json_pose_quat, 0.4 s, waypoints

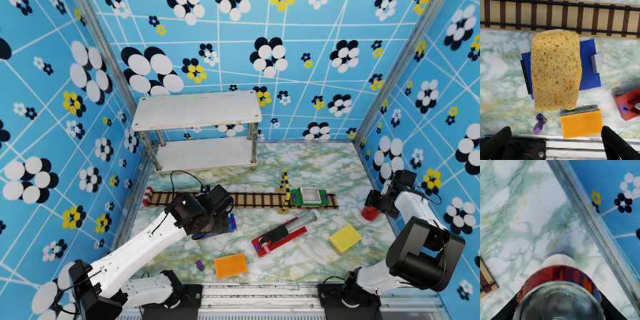R 299 -484 91, 34 -21 -91, -53 -85 0, 66. L 183 174 194, 33 1 -94, 5 -100 0, 93. Camera -115 62 894, 64 1 -77, 0 -100 -1
{"right": {"position": [0.299, -0.484, 0.091], "rotation": [0.057, 0.941, -0.268, 0.198], "gripper": 0.066}, "left": {"position": [0.183, 0.174, 0.194], "rotation": [0.003, -0.986, -0.023, -0.167], "gripper": 0.093}}

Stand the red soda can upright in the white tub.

{"right": {"position": [0.343, -0.351, 0.176], "rotation": [0.013, 0.958, -0.052, 0.282], "gripper": 0.053}, "left": {"gripper": 0.094}}
